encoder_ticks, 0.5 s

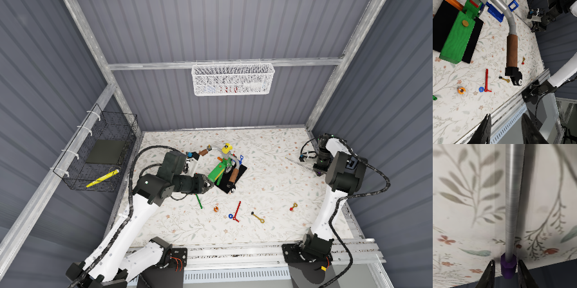R joints -23 132 104 -66 14 -75, 377 -507 14, -15 -20 -97, 80 -60 0, 25. L joints -28 61 69 -57 30 -27, 197 102 275, 26 -71 -66, -31 -70 64, 34. Camera -118 74 898, 64 -1 -77, -3 -100 -1
1791,3549,3232,1297,2212,1192,25,1728,2744,2829,1400,2394,1737,34

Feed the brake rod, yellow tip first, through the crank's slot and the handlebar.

1792,3546,3233,1295,2216,1199,0,1728,2744,2829,1400,2394,1737,34
